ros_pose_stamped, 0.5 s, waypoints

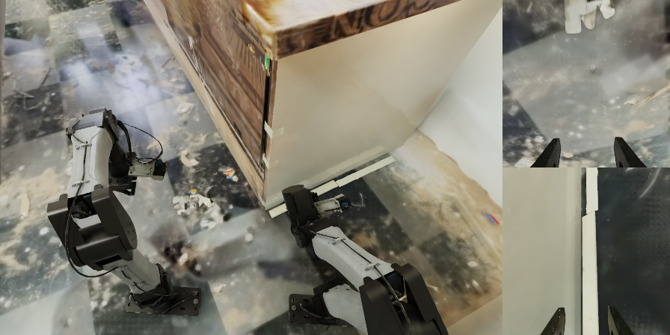R 287 -188 74, 72 -29 -63, -69 -40 -61, 38. L 269 336 155, 0 1 -100, -99 -15 0, 48. Camera -116 -29 857, 55 4 -83, 6 -100 0
right_pose: {position: {x: 0.2871, y: -0.1884, z: 0.0738}, orientation: {x: -0.725, y: 0.538, z: -0.416, w: 0.111}}
right_gripper: {position: 0.0379}
left_pose: {position: {x: 0.2690, y: 0.3356, z: 0.1550}, orientation: {x: -0.759, y: 0.651, z: 0.005, w: 0.004}}
left_gripper: {position: 0.0477}

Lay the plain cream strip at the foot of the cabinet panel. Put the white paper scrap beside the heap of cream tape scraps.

right_pose: {position: {x: 0.2858, y: -0.1944, z: 0.0855}, orientation: {x: -0.714, y: 0.540, z: -0.431, w: 0.112}}
right_gripper: {position: 0.0380}
left_pose: {position: {x: 0.2644, y: 0.3352, z: 0.1551}, orientation: {x: -0.761, y: 0.648, z: 0.005, w: -0.004}}
left_gripper: {position: 0.0479}
